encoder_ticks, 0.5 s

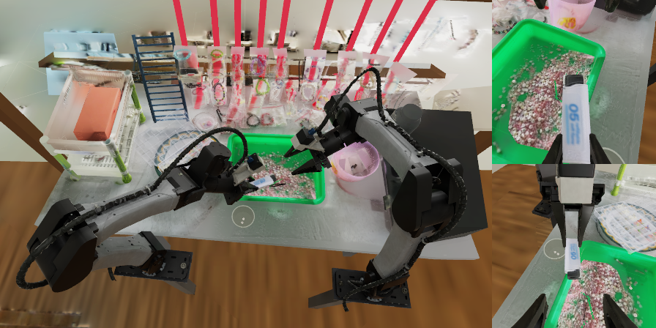R joints 22 108 91 -76 -58 -93, 267 -51 191, -34 78 -52, 92 40 -1, 54. L joints -40 68 37 -10 21 14, 218 50 133, 31 -72 -62, -90 -43 5, 25. Camera -125 49 871, 48 3 -87, 10 -99 2
2293,3276,3079,1183,1383,985,54,1592,2822,2467,1929,2286,2208,25

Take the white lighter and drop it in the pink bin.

2293,3276,3079,1183,1383,985,54,1591,2826,2486,1986,2299,2211,20
